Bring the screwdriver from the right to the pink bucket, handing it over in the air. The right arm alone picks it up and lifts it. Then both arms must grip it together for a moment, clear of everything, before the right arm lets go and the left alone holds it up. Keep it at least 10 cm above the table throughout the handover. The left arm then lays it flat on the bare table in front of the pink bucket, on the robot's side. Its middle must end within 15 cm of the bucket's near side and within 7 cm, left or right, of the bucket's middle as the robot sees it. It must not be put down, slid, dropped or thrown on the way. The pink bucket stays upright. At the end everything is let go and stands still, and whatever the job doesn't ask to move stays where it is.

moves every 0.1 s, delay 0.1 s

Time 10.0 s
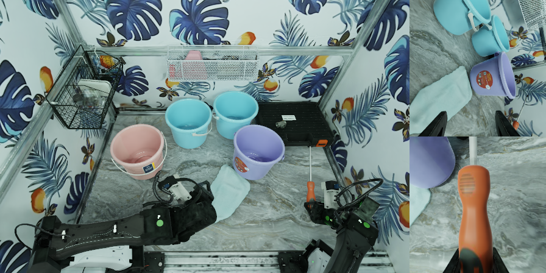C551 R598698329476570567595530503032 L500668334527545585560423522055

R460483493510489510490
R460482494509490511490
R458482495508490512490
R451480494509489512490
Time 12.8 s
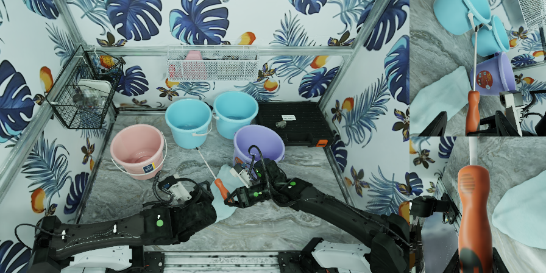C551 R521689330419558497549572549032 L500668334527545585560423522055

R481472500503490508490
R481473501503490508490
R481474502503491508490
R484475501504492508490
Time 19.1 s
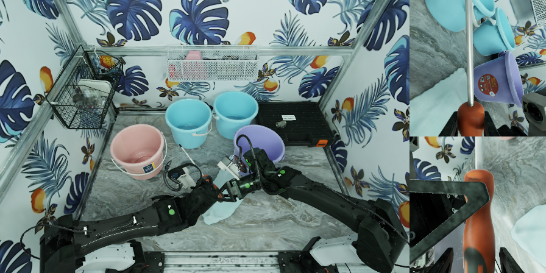C551 R513680330415550485535576555054 L505677345529547584561424522027

R501502499 L500497500
R501502499 L500497500
R509497501 L500497500
R518492502 L500497500
R529485503 L492502497499499499490
R537479506 L484507493497499499490
R529482503 L483508492497499500490
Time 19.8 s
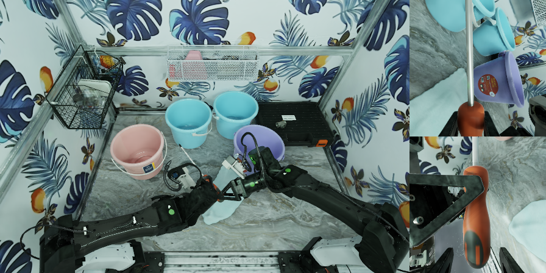C551 R520677332415551487537575555054 L504677344529547584561424522027

R525486498499497500500 L479515484491498501490
R522491495497496500500 L477521476486497503490
R517493495497496500500 L480521477486497503490
R511493497498497500500 L477522473484496504490
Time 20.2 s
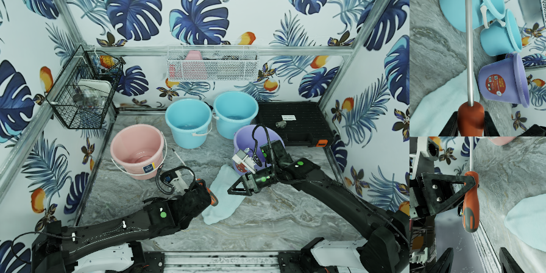C551 R527673334415551487536575555054 L497680340526554580561426529027

R505496495498497500500 L475524470481495504490
R503498497 L478519473483496503490
R502498498 L474517472482494503490
R502498500 L471518472481493503490
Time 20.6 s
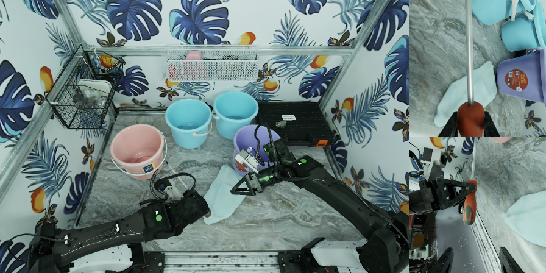C551 R527672332415551485535575555054 L491687333521567571563435542027

R501498501 L475515476484493503490
L470518477483492505490
L466520478481491506490
R500502500 L471516482484492505490
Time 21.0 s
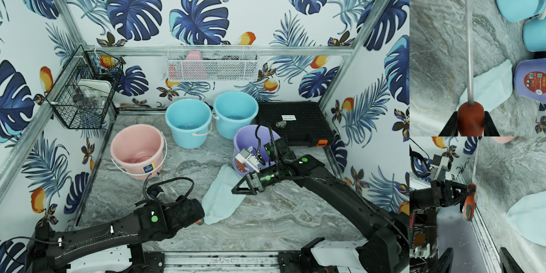C551 R528671332415550484534576555054 L484692326514578561562445556027

R500502501 L466518487484490506490
L462521489483490507490
L466519491485491507490
L464522493484492508490
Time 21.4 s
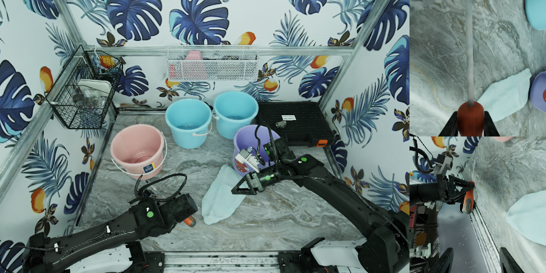C551 R528672332415550483535576555054 L474696326505586551555455570027

L462525496483492510490
L465523498484494510490
L467524500484495511490
L467524504483495511490
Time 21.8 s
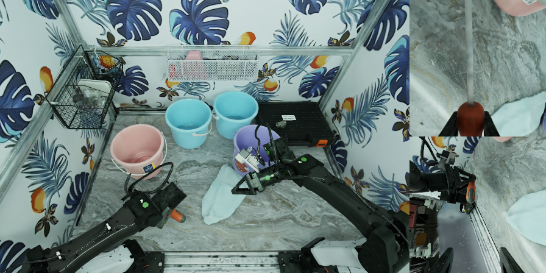C551 R528672332415550483535576555054 L464700328495591541548466581027

L470522505485495510490
L472520510485496509490
L474519515486496508490
L476515517488495507490
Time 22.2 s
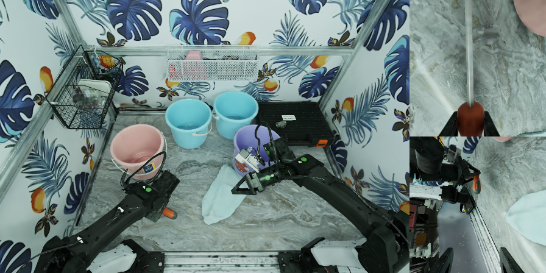C551 R528672332415550484535576555054 L453708332481595524541485590027

L480515520490496506490
L485513520492497505490
L485513519492496506490
L490509512494498505490
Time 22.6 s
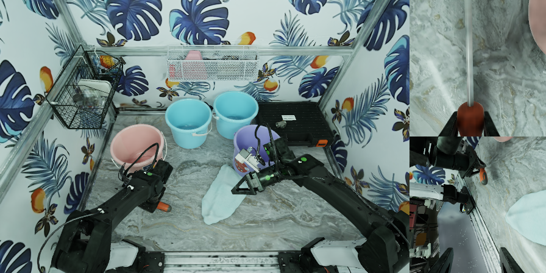C551 R528672332415550484535576555054 L447714339474596514535496593027

L493509506497499504490
L494510501498500503490
L494512499497500503490
L493514495496500504490
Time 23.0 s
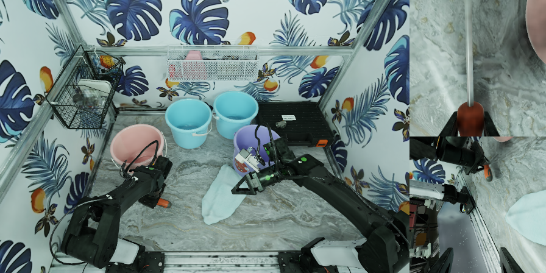C551 R528672332415550484535576555054 L447716343474596514535495594027

L493513492495500504490
L493512491496500504490
L493512491496499504490
L492512490496499504490
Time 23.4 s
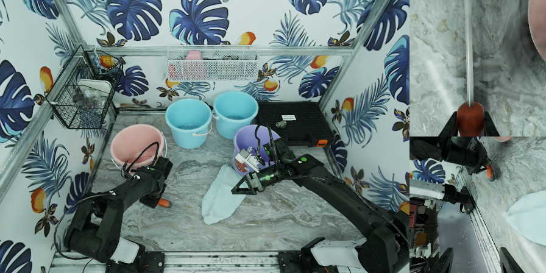C551 R528672332415550484535576555054 L447719344474596514535495594027

L492511490495499504490
L492510491496499504490
L493508491496499504490
L493507490495500504490
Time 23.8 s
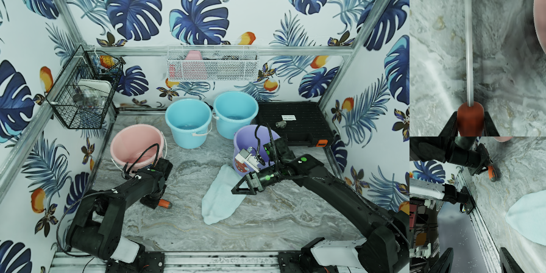C551 R528672332415550484535576555054 L447721344474596514535495594027

L493505489495500504490
L492505489495500504490
L492504489495499504490
L492504488495499504490
L493504489495499504490
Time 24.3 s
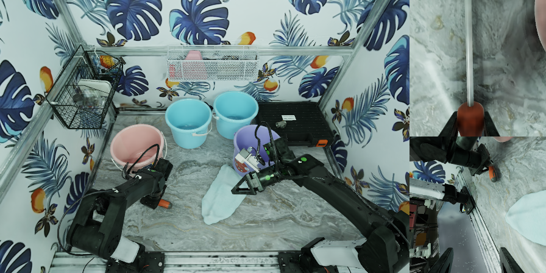C551 R528672332415550484535576555054 L447722344474595514535496594027

L494503490496499503490
L496501493497500502490
L498500496
L499499498
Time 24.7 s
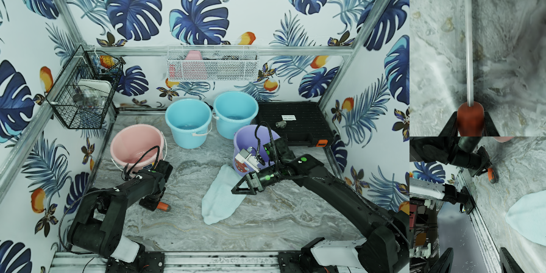C551 R528672332415550484535576555054 L445722342471595510535500594027

hold
hold
hold
hold
